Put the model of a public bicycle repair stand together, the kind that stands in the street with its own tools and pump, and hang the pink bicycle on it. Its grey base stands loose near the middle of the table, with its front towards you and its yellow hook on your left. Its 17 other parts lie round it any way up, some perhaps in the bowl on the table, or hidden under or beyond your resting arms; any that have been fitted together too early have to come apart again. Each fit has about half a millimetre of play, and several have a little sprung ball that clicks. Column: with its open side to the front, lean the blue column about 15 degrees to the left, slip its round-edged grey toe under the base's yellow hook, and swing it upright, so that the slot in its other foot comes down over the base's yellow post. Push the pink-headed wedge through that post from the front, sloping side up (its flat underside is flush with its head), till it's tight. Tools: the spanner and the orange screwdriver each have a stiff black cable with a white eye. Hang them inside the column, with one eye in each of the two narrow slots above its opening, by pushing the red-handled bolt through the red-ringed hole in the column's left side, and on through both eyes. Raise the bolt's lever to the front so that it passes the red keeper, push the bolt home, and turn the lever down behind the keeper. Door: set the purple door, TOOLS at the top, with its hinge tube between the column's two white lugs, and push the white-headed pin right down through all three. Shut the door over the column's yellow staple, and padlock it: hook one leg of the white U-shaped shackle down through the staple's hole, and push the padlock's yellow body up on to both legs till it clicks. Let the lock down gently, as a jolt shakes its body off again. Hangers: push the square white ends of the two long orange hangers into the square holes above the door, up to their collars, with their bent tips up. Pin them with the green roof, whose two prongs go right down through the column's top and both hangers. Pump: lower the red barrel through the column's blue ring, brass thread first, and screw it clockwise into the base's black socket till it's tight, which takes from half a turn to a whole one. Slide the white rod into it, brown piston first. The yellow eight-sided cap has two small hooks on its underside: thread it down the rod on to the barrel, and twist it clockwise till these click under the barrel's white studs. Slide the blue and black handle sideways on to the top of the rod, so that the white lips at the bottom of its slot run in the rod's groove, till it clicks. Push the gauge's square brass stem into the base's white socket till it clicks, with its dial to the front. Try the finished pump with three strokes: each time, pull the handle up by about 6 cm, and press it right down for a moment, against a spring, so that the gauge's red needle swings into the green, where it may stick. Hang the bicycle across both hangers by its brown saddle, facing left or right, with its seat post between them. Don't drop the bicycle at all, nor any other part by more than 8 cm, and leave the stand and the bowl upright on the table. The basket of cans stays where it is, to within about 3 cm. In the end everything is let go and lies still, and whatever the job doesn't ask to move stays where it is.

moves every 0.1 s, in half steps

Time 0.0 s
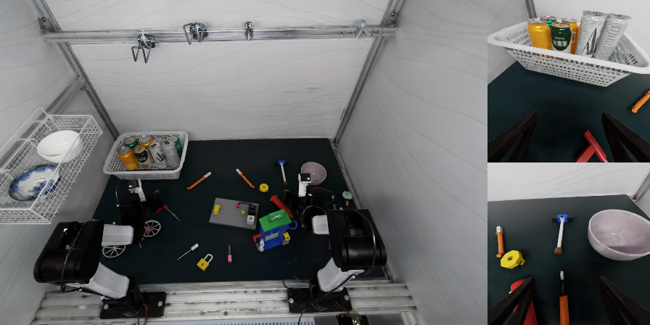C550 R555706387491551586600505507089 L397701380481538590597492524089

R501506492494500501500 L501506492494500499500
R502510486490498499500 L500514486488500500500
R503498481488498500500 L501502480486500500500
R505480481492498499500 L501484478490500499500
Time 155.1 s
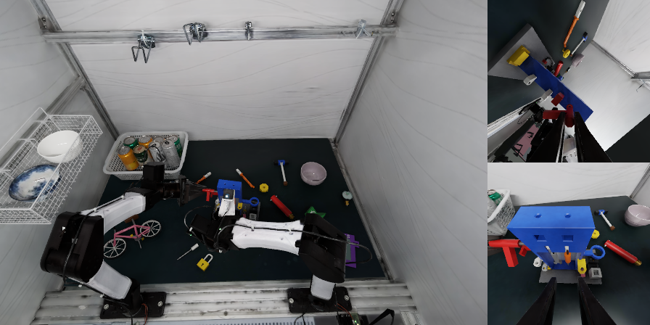C550 R488683353512552584599500486028 L463678369589536527511425565012

hold
hold
hold
hold
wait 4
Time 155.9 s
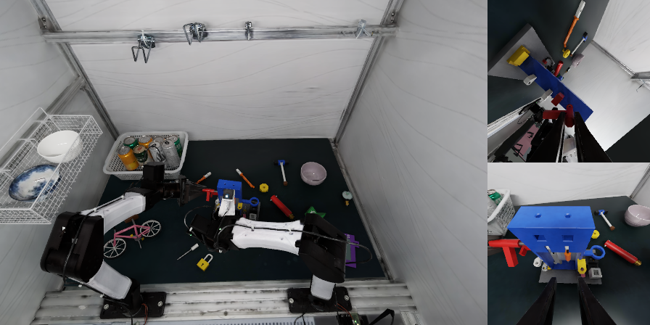C550 R488683353512552584599500486029 L463678369589536527511425565012

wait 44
L503496504502498500500
L505496505504498499500
L509494505
L513494504506498499500
L519496503506498499500
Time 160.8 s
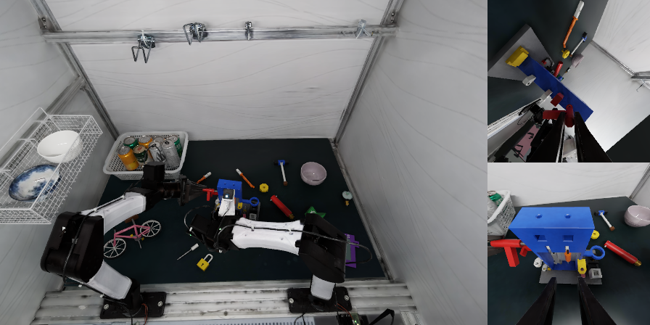C550 R488683353512552585599500486029 L463678370589536528511424564012

L522496501506498497500
L524498499
L524500497
L520500497
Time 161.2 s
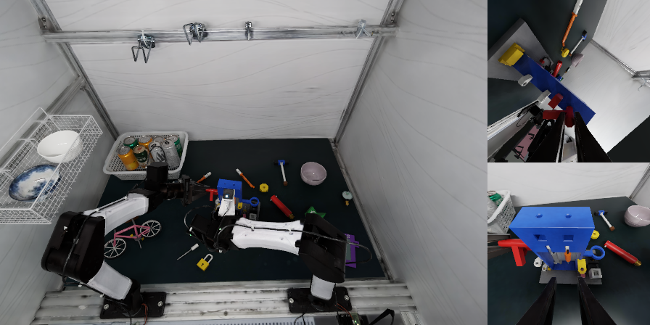C550 R488683353512552585599500486029 L466678369589536528511423563012

L516500496
L510500497
L508500497
L506500497
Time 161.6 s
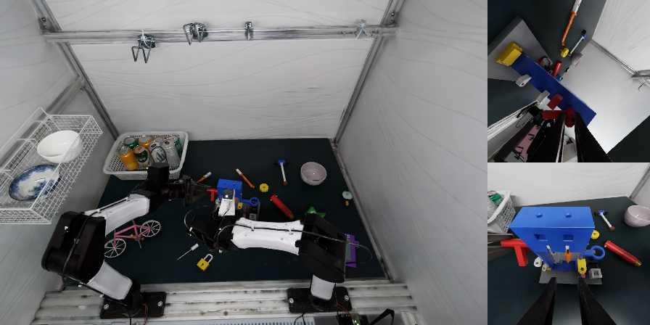C550 R488683353512552585599500486029 L467678369589536529511423563012

L506500497
L508500497
L506500497
L506500497
L506500499
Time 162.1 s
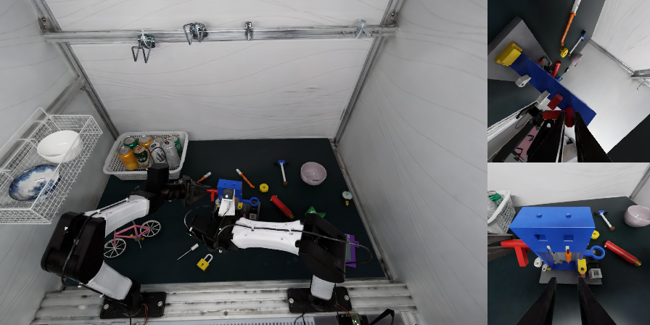C550 R488683353512552585599500486029 L467678369589535530510422562012

L506500499
L506500499
hold
hold
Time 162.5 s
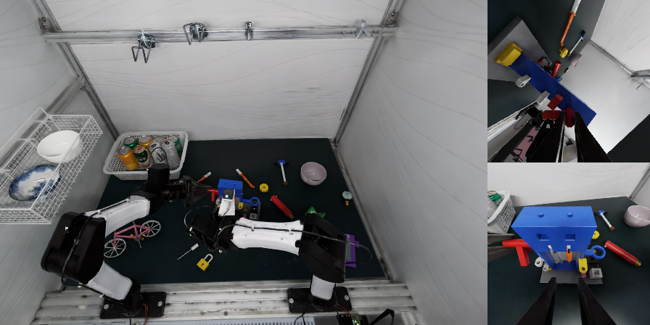C550 R488683353512552585599500486029 L468678369589535530509422562012

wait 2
L503488506514502498500
L504476514528502496500
L504472514540502495500
L504470512547502491500
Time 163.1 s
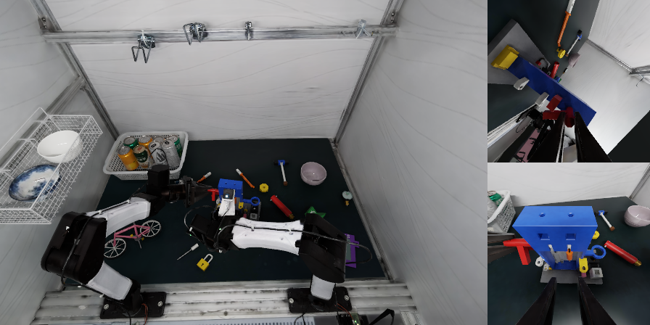C550 R488683353512552585599500486029 L468678369589532532509418557012

L503468510551500491500
L503468510555500490500
L503466508555500492500
L503464508557502492500
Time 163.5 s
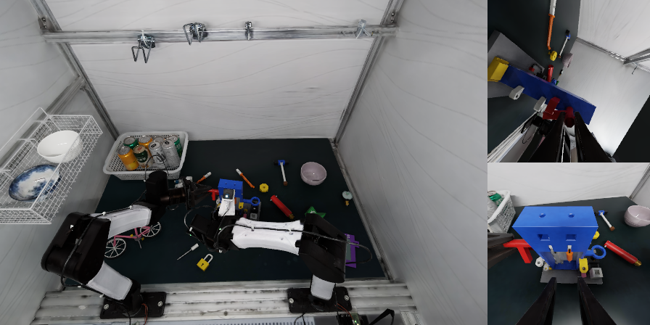C550 R488683353512552585599500486029 L468678369589523539506409540012

L503466508557502490500
L503464508559502490500
L503466506559502490500
L501468504557502490500
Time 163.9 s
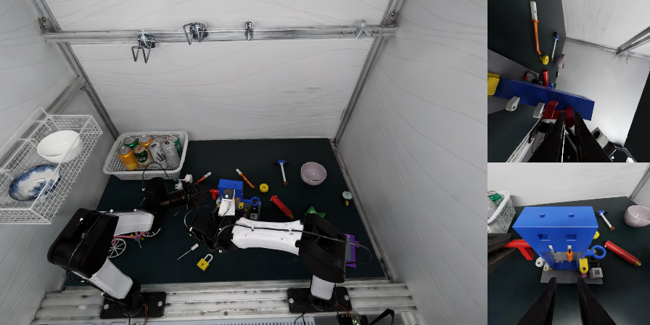C550 R488683353512552585599500486029 L468678369590512542503402521012

L500478502552504493500
L502488502544504494500
L500494502534504497500
L500500500524504499500
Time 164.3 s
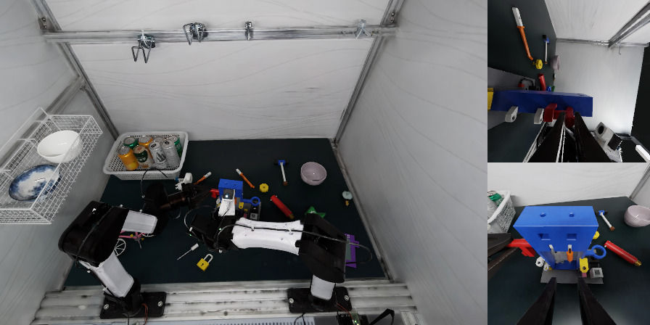C550 R488683353512552585599500486029 L468677369590503543500400506012

L500500500516502500500
L500500500512502500500
L500500500510502501500
L500500500508502501500
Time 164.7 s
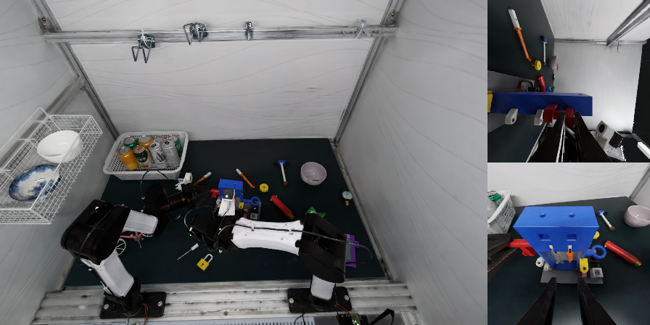C550 R488683353512552585599500486029 L468677369590502543500400503012

L500500500508502501500
L498500502506502501514
L498500502506502501513
L493502493500504500508
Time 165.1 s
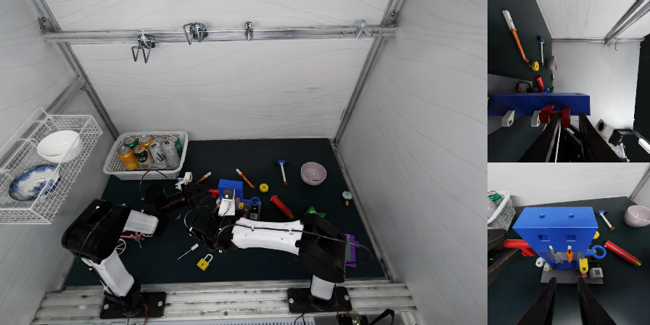C550 R488683353512552585599500486029 L468676369590499543500400499024

L486506488494506501500
L468510484490502501500
L453510478490502501500
L449506483492498501500
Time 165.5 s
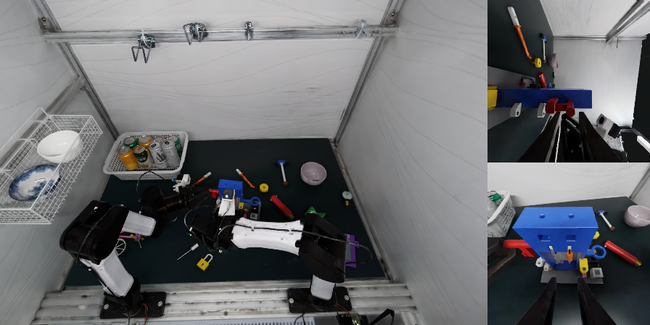C550 R488683353512552585599500486029 L465678366591501541500400501024

L456498490494496501500
L475496491
L483498494
L487502496
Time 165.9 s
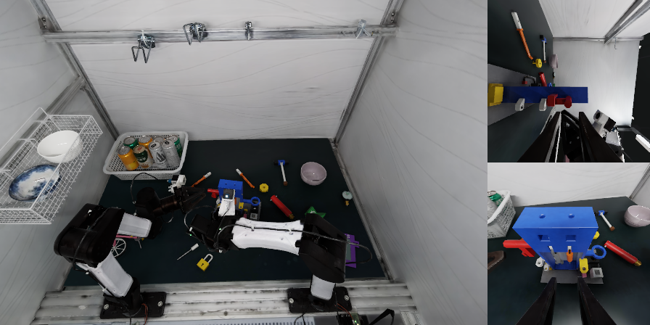C550 R488683353512552585599500486029 L462677365591500542500400500024

L488504498494498501500
L488504500494498501500
L488502500494498501500
L490502499494498501500
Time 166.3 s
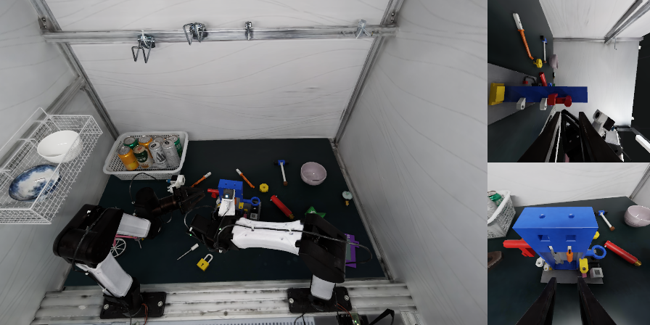C550 R488683353512552585599500486029 L461677365591500542500400501024

L494504499494498501500
L498506498
L500508500
L500504502
